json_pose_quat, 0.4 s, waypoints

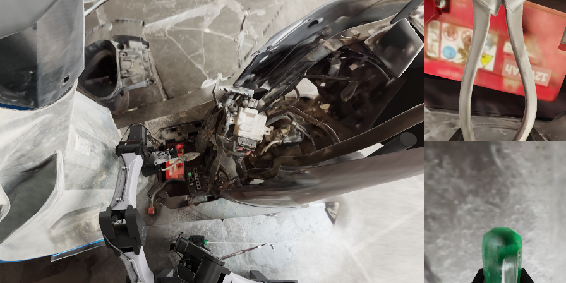R 148 85 103, 20 18 -96, 98 -1 20, 26. L 447 235 374, 4 -17 -98, -94 -33 2, 49. Camera 216 4 1357, 33 1 -94, 3 -100 0
{"right": {"position": [0.148, 0.085, 0.103], "rotation": [0.008, 0.696, 0.705, 0.134], "gripper": 0.026}, "left": {"position": [0.447, 0.235, 0.374], "rotation": [0.059, 0.812, -0.577, 0.066], "gripper": 0.049}}

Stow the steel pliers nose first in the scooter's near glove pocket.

{"right": {"gripper": 0.000}, "left": {"position": [0.432, 0.230, 0.438], "rotation": [0.044, 0.812, -0.576, 0.080], "gripper": 0.007}}
